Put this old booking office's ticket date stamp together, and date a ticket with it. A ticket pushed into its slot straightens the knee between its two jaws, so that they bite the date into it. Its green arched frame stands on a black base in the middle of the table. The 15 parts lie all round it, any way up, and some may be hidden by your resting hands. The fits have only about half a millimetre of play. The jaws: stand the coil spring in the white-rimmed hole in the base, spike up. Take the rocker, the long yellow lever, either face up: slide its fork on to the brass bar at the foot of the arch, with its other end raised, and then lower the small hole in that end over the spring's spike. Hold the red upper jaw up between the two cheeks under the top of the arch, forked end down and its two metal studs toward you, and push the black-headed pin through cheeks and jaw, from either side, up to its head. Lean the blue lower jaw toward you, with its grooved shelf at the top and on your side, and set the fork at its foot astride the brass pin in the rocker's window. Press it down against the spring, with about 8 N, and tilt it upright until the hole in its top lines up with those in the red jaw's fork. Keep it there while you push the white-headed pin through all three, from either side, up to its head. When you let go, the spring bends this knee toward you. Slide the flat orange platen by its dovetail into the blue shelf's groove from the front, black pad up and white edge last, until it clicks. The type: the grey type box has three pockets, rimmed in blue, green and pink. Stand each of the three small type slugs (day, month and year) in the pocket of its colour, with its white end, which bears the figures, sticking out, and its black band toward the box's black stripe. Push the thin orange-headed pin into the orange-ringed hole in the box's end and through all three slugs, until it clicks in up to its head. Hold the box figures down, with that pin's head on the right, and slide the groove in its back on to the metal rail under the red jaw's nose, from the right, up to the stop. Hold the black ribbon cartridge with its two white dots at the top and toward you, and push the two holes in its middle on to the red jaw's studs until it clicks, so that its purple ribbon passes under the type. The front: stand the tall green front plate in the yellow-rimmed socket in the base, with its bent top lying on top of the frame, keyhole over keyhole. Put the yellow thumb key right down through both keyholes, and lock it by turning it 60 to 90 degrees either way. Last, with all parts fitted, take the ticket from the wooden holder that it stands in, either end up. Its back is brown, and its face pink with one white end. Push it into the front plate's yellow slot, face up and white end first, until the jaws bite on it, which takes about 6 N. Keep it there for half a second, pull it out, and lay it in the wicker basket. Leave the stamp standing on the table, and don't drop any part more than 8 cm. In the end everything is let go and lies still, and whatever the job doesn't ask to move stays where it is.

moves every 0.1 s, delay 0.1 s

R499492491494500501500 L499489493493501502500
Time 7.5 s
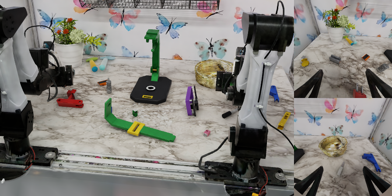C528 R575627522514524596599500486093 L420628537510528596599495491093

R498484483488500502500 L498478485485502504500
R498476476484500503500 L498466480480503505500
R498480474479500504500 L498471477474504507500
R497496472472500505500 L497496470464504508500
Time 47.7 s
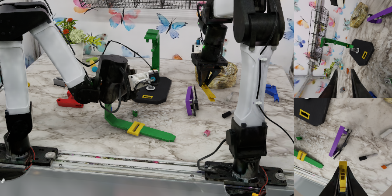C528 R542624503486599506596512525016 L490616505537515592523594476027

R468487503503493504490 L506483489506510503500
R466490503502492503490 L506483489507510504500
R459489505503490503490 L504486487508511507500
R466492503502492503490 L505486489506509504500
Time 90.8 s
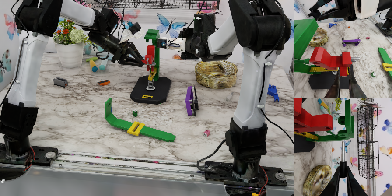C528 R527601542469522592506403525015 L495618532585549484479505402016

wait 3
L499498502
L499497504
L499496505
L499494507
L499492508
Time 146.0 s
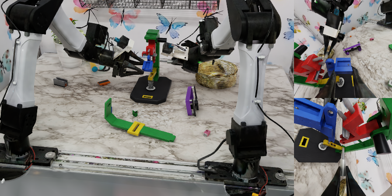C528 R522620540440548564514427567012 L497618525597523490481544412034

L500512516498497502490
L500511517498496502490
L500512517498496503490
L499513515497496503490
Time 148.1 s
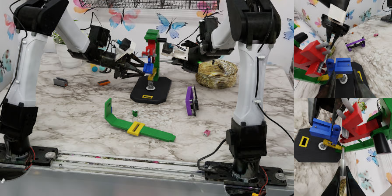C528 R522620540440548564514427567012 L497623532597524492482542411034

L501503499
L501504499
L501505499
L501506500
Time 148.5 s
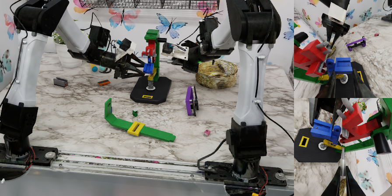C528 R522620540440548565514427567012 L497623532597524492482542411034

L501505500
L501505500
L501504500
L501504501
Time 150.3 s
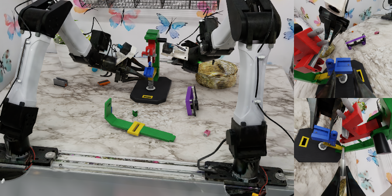C528 R522620540440548565514427567012 L497627533597524491481541411034

L500505500
L500505500
L500505500
L500505500
L500505500
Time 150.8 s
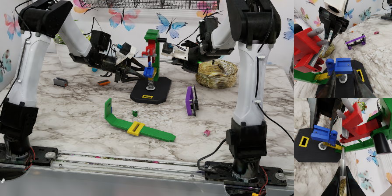C528 R522620540440548565514427567012 L497627533597523490481542411034

L501505500
L500505500
L500505500
L500505500
L500505500
L499505500
L499505501
L499505500
L499505500
L499505500
L499505500
L499505500
L499506500
L499506500
L499506500
L499506500
L499506500
L499506500
L499506500
L499506500
L499506501
L499506501
L499507500
L499506500
L499507502496498502490
L499507502494498503490
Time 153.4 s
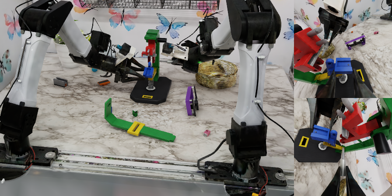C528 R522620540441548565514427567012 L497628533597523490481542412034

L500507503492498503490
L500507504489498504490
L500508505488498504490
L501509505487497505490
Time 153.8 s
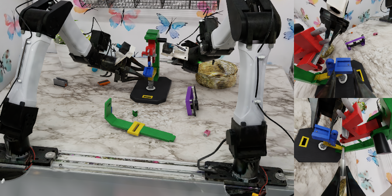C528 R522620540441548565514427567012 L497627534597522488480539410034

L501510504488497505490
L501512505488497506490
L501513504490497506490
L501514503492497505490
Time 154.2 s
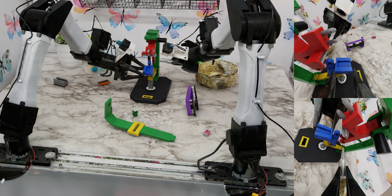C528 R522620540441548565514427567012 L497626534596522485479532408034

L501514503494496505490
L501514502495496505490
L501514502495496505490
L501514502495496505490
L501514502495496505490
L501514502495496505490
L501514502495496505490
L501514502495496505490
L501514502495496505490
L501514502495496505490
L501514502495496505490
L503515502493496505490
L504515501491495506490
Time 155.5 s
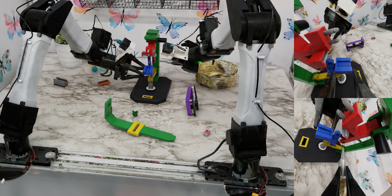C528 R522620540441548565514427567012 L497626534596522485478530407034

L505515501490494506490
L505516501489493507490
L505515502489494507490
L504515502490494507490
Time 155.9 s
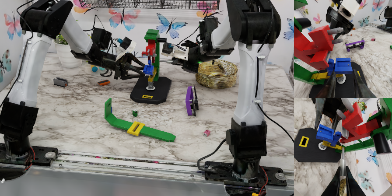C528 R522620540441548565514427567012 L497626535596522485480525405034

L503514503490495507490
L503514503490495507490
L502514503490495507490
L502514503491496507490
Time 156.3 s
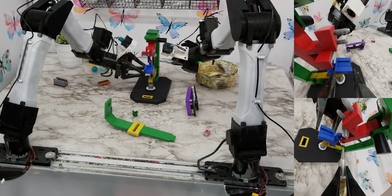C528 R522620540441548565514427567012 L498626535596522485480520404034

L502514503491496507490
L502514503491496506490
L501514503491496506490
L501513503492496506490
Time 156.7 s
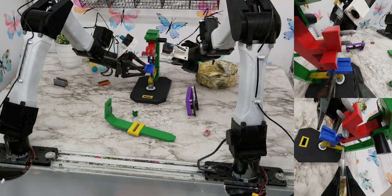C528 R522620540441548565514427567012 L498625536596523484480514403034

L501513502493497506490
L501514502494497505490
L501514502495497505490
L500515501496497505490
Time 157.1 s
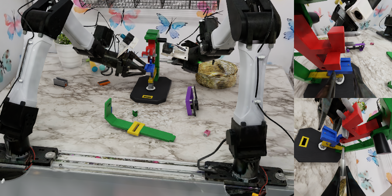C528 R522620540441548565514427567012 L498625536596524483481511402034

L500514501496497505490
L500514501497497504490
L500515501497497504490
L500515501497497504490
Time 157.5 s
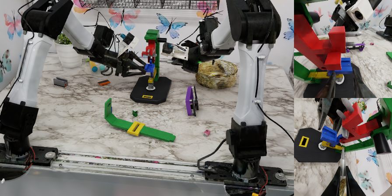C528 R522620540441548565514427567012 L498625536596524483481510402034

L500515501497497504490
L500515501497497504490
L500515501497497504490
L500515501497497504490
L500515501497497504490
L501514501495497505490
L502514501493497505490
L502514502491497506490
L501513503490497506490
L501513504490498506490
L500513504490498505490
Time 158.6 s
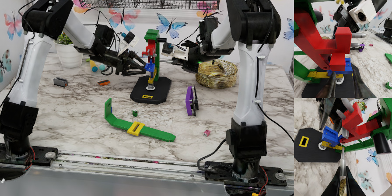C528 R522620540441548565514427567012 L498625537595524482481505402034

L500514503490497505490
L501514503491497506490
L501515502492497506490
L500515502494497505490
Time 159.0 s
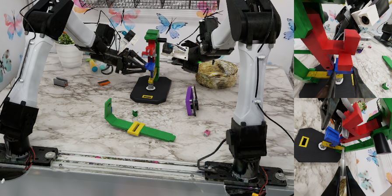C528 R522620540441548565514427567012 L498624538595524480480498402034

L500516501496497505490
L500515501496497505490
L500515501496497505490
L500515501496497505490
L500515500496497505490
L500515500496497504490
L500515500496497504490
L500516500496497505490
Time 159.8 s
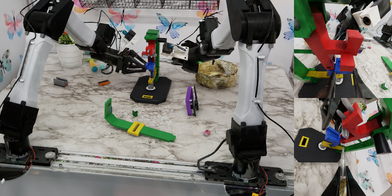C528 R522620540441548565514427567012 L498624538595524480480496402034

L500516500497497505490
L500516500497497504490
L500516500497497504490
R498500500501501500490 L500516500497497504490
R496500501 L500516500497497505490
R495499501 L500516500497498505490
R492499501 L500516500497498505490
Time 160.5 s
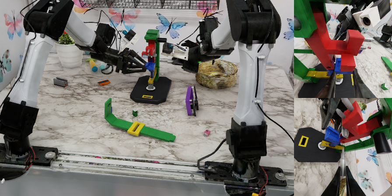C528 R522620541441548565514427567012 L499624538595524480481496402034

R492499501 L500516500497498504490
R494499501 L500515500497497504490
R496499502 L500515500497497504490
R496498502 L500516500497497504490
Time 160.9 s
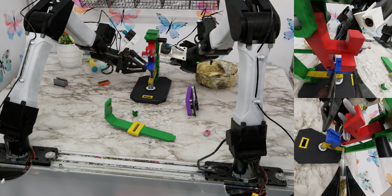C528 R520620540441548565514427567012 L499624538595524480481495402034

R495498502 L500516500497497504490
R494498502 L500516500498497504490
R495498502 L500516500498498504490
R497498502 L499516500498498504490
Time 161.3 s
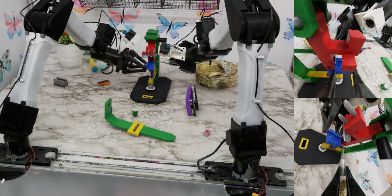C528 R520620540441548565514427567012 L499624538595524480481495402034

R497497502 L500516500498498504490
R497497502 L500516500498498504490
R497498502 L500516500498498504490
R498498502 L500516500498498504490
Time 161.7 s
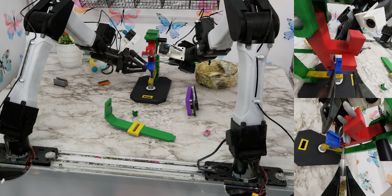C528 R519620541441548565515427567012 L499624538595524480481495402034

R499498502 L499516500498498504490
R499498501 L499515500498498504490
R498499501 L499516500498498504490
L500516500498498504490
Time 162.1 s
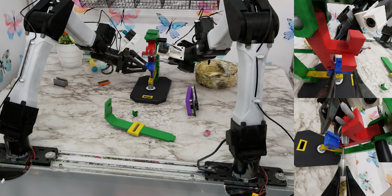C528 R519620541441547566515427566012 L499624538595524480481495402034

L500516500498498504490
L500516500498498504490
R499501500 L500516500498498504490
L500515500498498504490
L500515500498498504490
R499500500 L499516500498498504490
R498499500 L499516500498498504490
R496499501 L500516500498498504490
R495500501 L500516500498498504490
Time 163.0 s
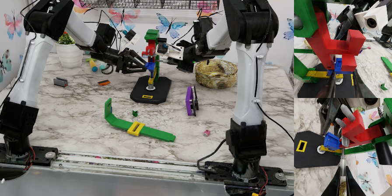C528 R518620541441547566515427566012 L499624538595524480481495402034

R495500501 L499516500498497504490
R496501501 L500515500498498504490
R496501501 L500516500498498504490
R496501501 L500515500498498504490
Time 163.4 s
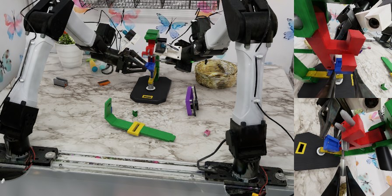C528 R516620542441547565515427566012 L499624538595524480481495402034

R496500501 L499516500498497504490
R498500500 L499516500498497504490
L500516500498498504490
L500516500498498504490
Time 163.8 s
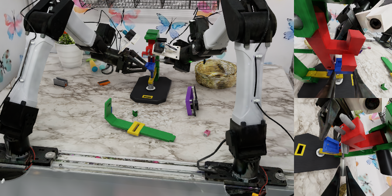C528 R515620542441547566515427566012 L499624538595524480481495402034

L499516500498498504490
L499516500498498504490
L500516500498498504490
L500516500498498504490
L499516500498497504490
L499516500498497504490
L499516500498498504490
L500516500498498504490
L500516500498498504490
L499516500498497504490
R499501500 L500516498498498504490
R498501500 L501516497498498504490
R497501500 L501515496498498504490
R497501500 L500515496498498504490
R496501500501499501490 L500515495498498504490
R496501500 L500515495498498504490
R495501500 L500515495498498505490
R495501500500498501490 L500515494497498505490
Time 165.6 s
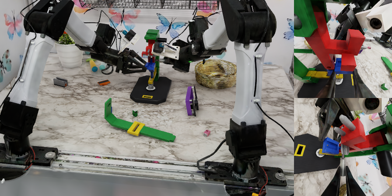C528 R515620542441547566515427566012 L499624538595523480480495402034

R495501500 L500514494497498505490
R494501500 L500514494497498505490
R494501500 L500514494497498505490
R494501500 L500514494497498505490
R494501500 L500514494497498505490
R494501500 L500514494497498505490
R495501500 L500514494497498505490
R496501500 L500514494497498505490
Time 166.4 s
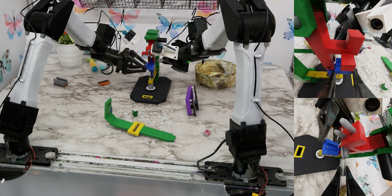C528 R513620542441547566515426566012 L499624538595523480480495402034

R497501499 L500514494497498505490
R498501499 L500514494497498505490
L500514494497498505490
L500514494497498505490
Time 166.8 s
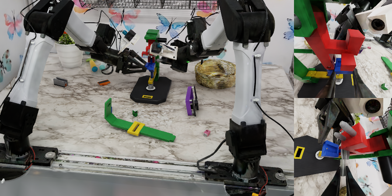C528 R512620543440546565515426566012 L499624538595523480480496402034

R499501499 L500514494497498505490
R499501499 L500514494497498505490
R498501499 L500514494497498505490
R498501499 L500514494497498505490
R498501499 L500514494497498505490
R498501499 L500515494497498505490
R498501499 L500514494497498505490
R498501499 L500514494497498505490
L500514494497498505490
L500514494497498505490
R499501499 L500514494497498505490
R498501499 L500514494497498505490
R498501500 L500514494497498505490
R497501500 L500514494497498505490
R497501500 L500514494497498505490
R498501500 L500514494497498505490
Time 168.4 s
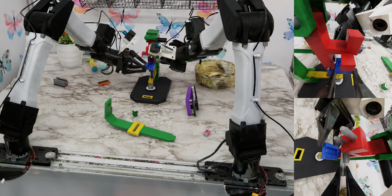C528 R511620543440546565515426566012 L499624538595523480480496402034

R498501500 L500514494497498505490
R498501500 L500514494497498505490
R497500500 L500514494497498505490
R497501500 L500514494497498505490
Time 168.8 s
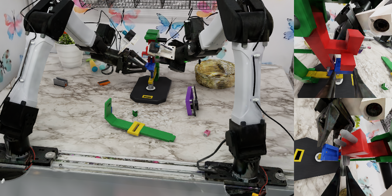C528 R511620543440546565515426566012 L499624538595523480480496402034

R498501500 L500514494497498505490
L500514494497498505490
R498501500 L500514494497498505490
R498501500 L500514494497498505490
L500514494497498505490
L500514494497498505490
L500514494497498505490
L500514494497498505490
L500514494497498505490
L500514494497498505490
L500514494497498505490
L500514494497498505490
L500514494497498505490
L500514494497498505490
L501514494497498505490
R500500500 L501514494497498505490
R502500501 L500514494497498505490
R502499501500501500526 L500514494497498505490
R502499501500501500526 L501514494497498505490
R502499501500501500520 L501514494497498505490
R510496504 L500514494497498505490
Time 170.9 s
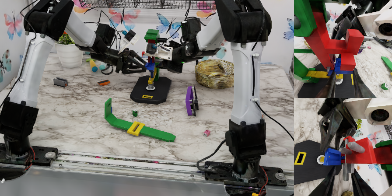C528 R508621542439547563513427567036 L498624538595523480480496402034

R516493503502503500500 L500514494497498505490
R519491501502503500500 L500514494497498505490
R521487493502503500500 L500514494497498505490
R523484488502502500500 L500514494497498505490
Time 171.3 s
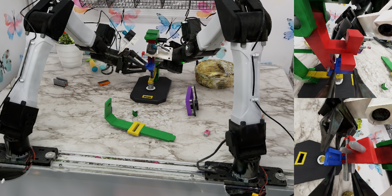C528 R509621542439548563514428568036 L498624538595523480480496402034

R520484486 L500514494497498505490
R515487490 L500512494498498504490
R511495493 L500511495499499504490
R509500494 L499509496500499503490
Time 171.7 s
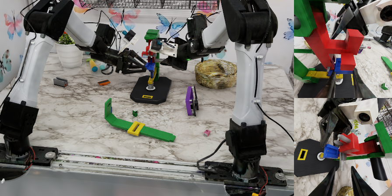C528 R512617540439546565516427567036 L498624538595523480480496402034

R509500495 L499506497501499502490
R509499496 L499504498
R509498496 L498503498502500501490
R508497497 L498501499503500500490
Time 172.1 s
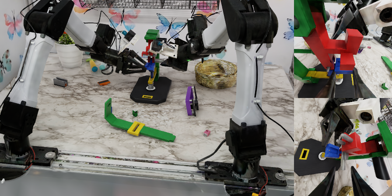C528 R512618539439547564515428567036 L498624538595523480480497402034

R506496498 L498499499504501500490
R503497500 L499500497507500500490
L499501495509500499490
L499501495511500499490
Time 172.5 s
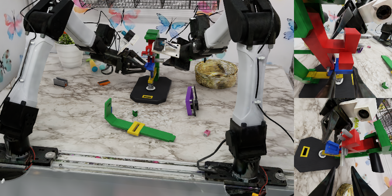C528 R514616539440546565515426566036 L498624538595523479479499402034

L500500494513500499490
L500499494513499499490
L500499493513499499490
L500499494512498499490
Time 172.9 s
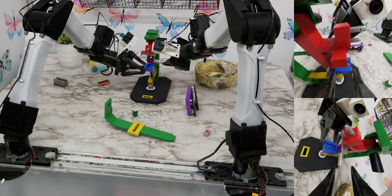C528 R514616539440546565515426566036 L498625537596522480478509403034

L500499495511498500490
L501498496508498500490
L501498497506498501490
L501498497505498501490
